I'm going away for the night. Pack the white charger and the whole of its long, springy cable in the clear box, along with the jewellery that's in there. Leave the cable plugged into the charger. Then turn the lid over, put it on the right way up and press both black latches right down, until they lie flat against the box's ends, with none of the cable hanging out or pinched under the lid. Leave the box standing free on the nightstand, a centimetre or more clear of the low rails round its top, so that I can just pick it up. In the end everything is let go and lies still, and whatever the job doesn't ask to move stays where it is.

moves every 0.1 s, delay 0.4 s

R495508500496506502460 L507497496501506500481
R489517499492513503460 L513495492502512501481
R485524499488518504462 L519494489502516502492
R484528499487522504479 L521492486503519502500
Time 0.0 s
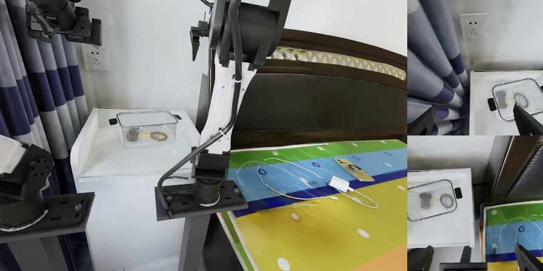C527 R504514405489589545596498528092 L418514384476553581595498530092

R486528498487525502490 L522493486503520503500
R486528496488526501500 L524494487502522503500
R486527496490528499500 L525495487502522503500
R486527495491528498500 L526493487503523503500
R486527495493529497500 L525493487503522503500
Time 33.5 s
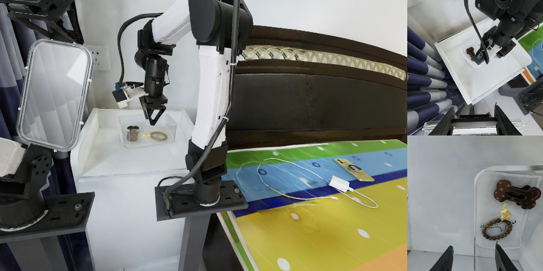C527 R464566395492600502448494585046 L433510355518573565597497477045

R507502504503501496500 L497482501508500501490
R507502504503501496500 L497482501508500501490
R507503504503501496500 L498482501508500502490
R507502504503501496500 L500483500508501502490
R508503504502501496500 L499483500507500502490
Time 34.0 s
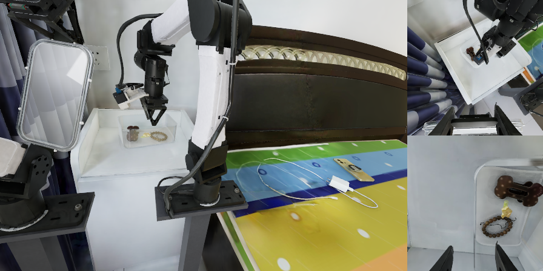C527 R465567395494600504448494585046 L433510355518573565597497477045

R508503503502501495500 L498483501507500501490
R508503503502501495500 L497482501508499501490
R508502503502501496500 L497482501508500501490
R507512504502500496491 L497483501508500502490
R507519504502500496491 L498483501508500502490
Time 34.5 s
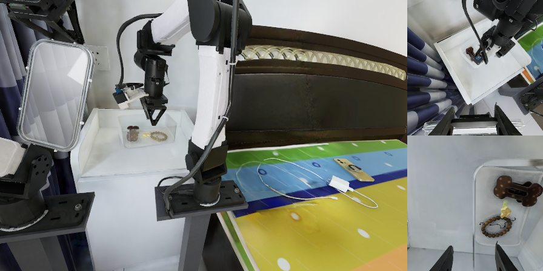C527 R465567395494600504448493585046 L434510355519573565597496476045

R509525502501500495495 L499483500508501502490
R513522498499500493500 L498483501508500502490
R512519498500500494500 L498483501508500502490
R511518499501500494500 L497483501508500502490
R512518499501500494500 L497483501508500501490
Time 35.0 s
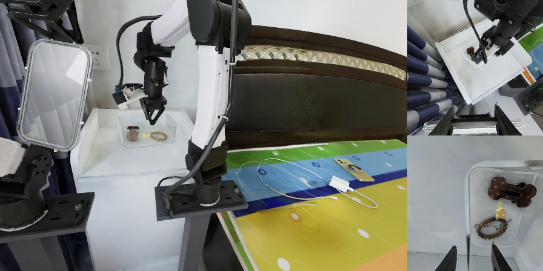C527 R464570397492599506448491585037 L433510355518573566597496477045

R512518498500500494500 L497483501508500501490
R512517499500500494500 L498483501508501502490
R512517499500500494500 L500483500507501502490
R512517499500499494500 L500483500507501502490
R513514498500499494500 L498482501508500502490
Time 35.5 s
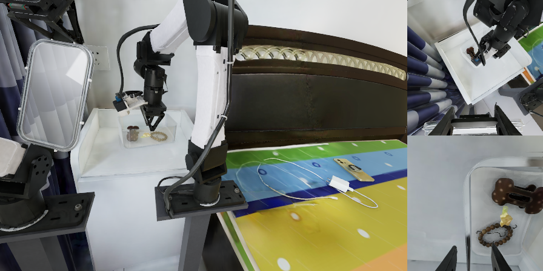C527 R464574397492600506448491585037 L433510355518573566597496477045

R513511498501500494463 L497482501508500501490
R512509498501500494463 L498482501508500501490
R512508499501500495488 L498483501508500502490
R511507500501500495500 L499483500508501502490
R511507499501500495500 L498483501508500502490
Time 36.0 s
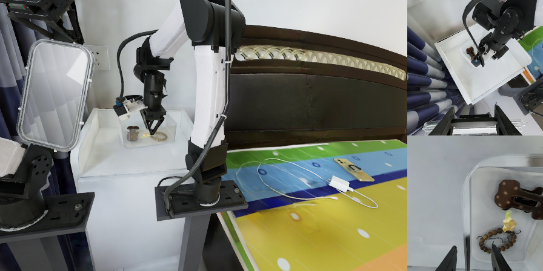C527 R464577397493600505448492585025 L433510355518573565597497477045

R511507499501500495500 L498482501508500502490
R511507499501500495498 L497483501508500502490
R511507499501500495498 L497482501508500501490
R511507499501500495498 L497483501507500501490
R511507499501500495498 L498482501508500502490
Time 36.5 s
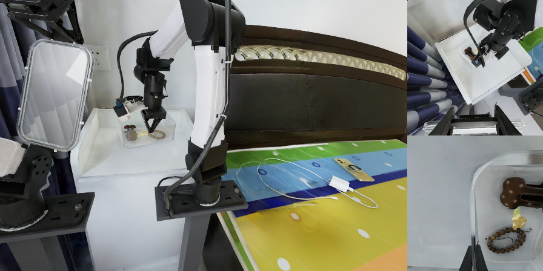C527 R464577397493600505448492585003 L433510355518573565597496477045

R510507499500500495498 L500482500508501502490
R510507499500500495498 L498483501507500502490
R510507499500500495498 L498483501508500501490
R510507499500500495498 L497482501508500501490
R510507499500500495498 L498483501508500502490
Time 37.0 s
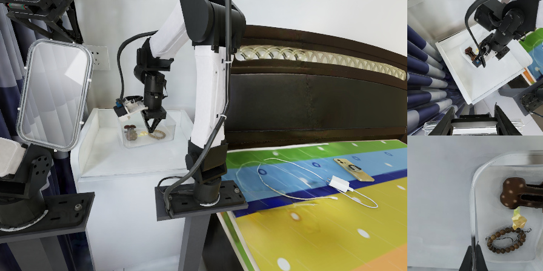C527 R464577397493600505448492585003 L433510355518573565597497477045

R510507499500500495498 L499483501508501502490
R510507499500500495498 L498483501507500502490
R510507499500500495498 L497483501508500502490
R510507499500500495498 L497482501508500501490
R510507499500500495498 L497483501508500501490
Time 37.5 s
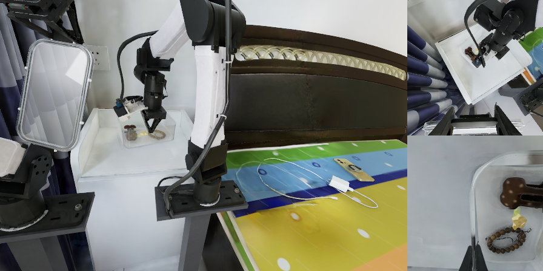C527 R464577397493600505448492585003 L433510355518573565597497477045

R510507499500500495498 L499483500508501502490
R510507499500500495498 L500483500507501502490
R510507499500500495498 L499483500507501502490
R510507499500500495498 L498482501508500502490
R510507499500500495498 L497482501508500501490
R510507499500500495498 L497483501508500502490
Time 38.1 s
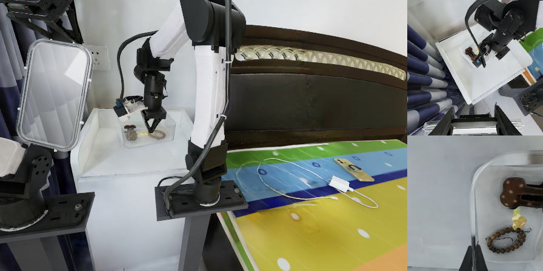C527 R464577397493600505448492585003 L433510355518573566597496477045

R510507499500500495498 L498483501508500502490
R510507499500500495498 L499483500507501502490
R510507499500500495498 L498483501507500502490
R510507499500500495498 L498482501508500502490
R510507499500500495498 L498482501508500502490
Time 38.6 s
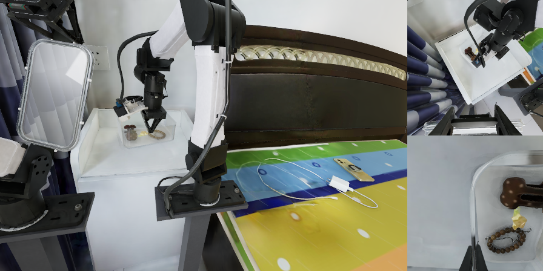C527 R464577397493600505448492585003 L433510355518573566597496477045

R510507499500500495498 L497483501508500501490
R510507499500500495498 L497482501508500501490
R510493496500504495498 L498483501507500502490
R510480492500508495498 L499483500507501502490
R505478487501516496498 L498483501508500502490
R494478488504522498498 L498482501508500502490
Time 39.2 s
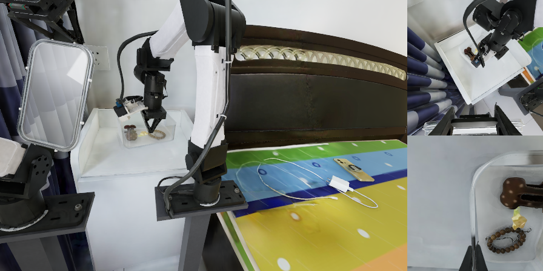C527 R464577397493600505448492585003 L433510355518573566597496477045

R486481488506527500498 L498483501507500502490
R484482487506531501498 L498483501507500502490
R484482488506533502498 L498482501508500501490
R485483489506534502498 L498482501508500501490
R486483491506534502498 L498483501507500501490
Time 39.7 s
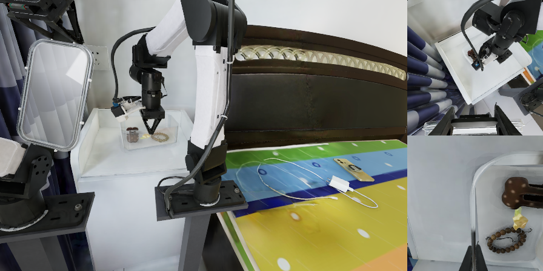C527 R465576390500600501458499591003 L433510355518573566597496477045

R486483493506534502498 L498483501507500502490
R487483496507534502498 L498483501508500502490
R486484498507534501498 L497483501508500502490
R485484501507534502498 L497483501507500502490
R484485502507533502498 L497483501507500502490
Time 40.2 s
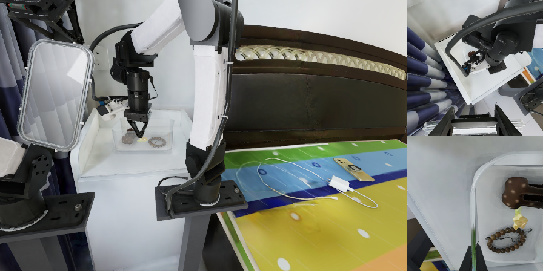C527 R459575381503600500491500600003 L433510355519573565597496476045

R486488503506533501498 L498483501508500502490
R487490504505533500498 L498483501508500502490
R488491506505533500498 L497483501507499502490
R488491507506532500498 L497483501507500501490
R488490508506532500498 L497482501508499501490
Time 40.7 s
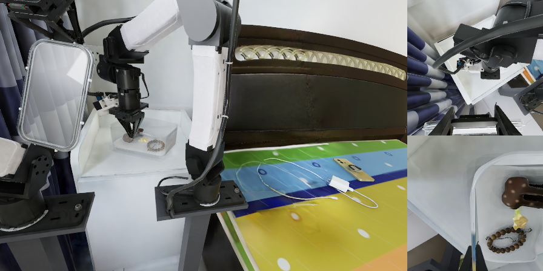C527 R454573376503600501528498596003 L433510355519573565597496476045

R488490509505532500498 L498482501508500502490
R489491512505532500498 L498483500508500502490
R490491513505532500498 L497483501508500502490
R491491514505531500498 L498483501507500501490
R492491515505531500498 L498483501507500502490
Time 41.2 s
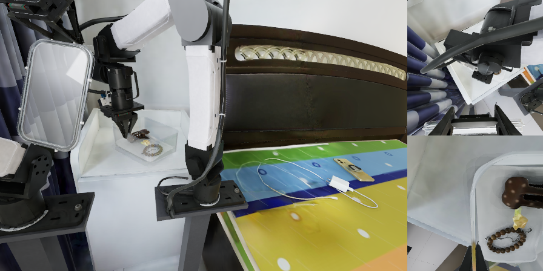C527 R449573375505600499561497579003 L433510355518573566597496477045

R493492517505531500498 L498483501508500502490
R494492518504532500498 L497483501508499502490
R496493521504532500498 L497483501508500501490
R497493523504533500498 L498482501508500501490
R498493522504532500498 L498483501507500502490
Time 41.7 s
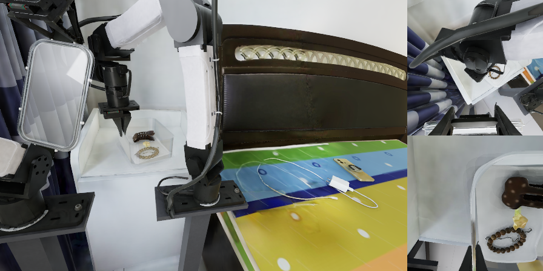C527 R445573377507600498587495550003 L433510355518573565597496477045

R498494522503532500498 L499483500507501502490
R500495522503532500498 L498482501508500502490
R501495522503532500498 L498482501508500502490
R502496521503532500498 L498483501508500502490
R502496520503532500498 L497482501508500501490
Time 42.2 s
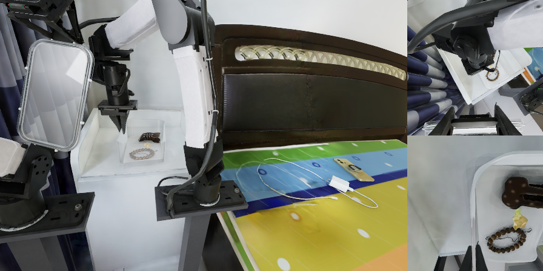C527 R444574382507600497598493519003 L433510355518573566597496477045

R503497520503532500498 L497483501507500501490
R503497520503531500498 L498483501508500502490
R502496517503523500498 L499482500508501502490
R501497515503519501498 L498483501507500502490
R500498514503515501498 L498483501508500502490
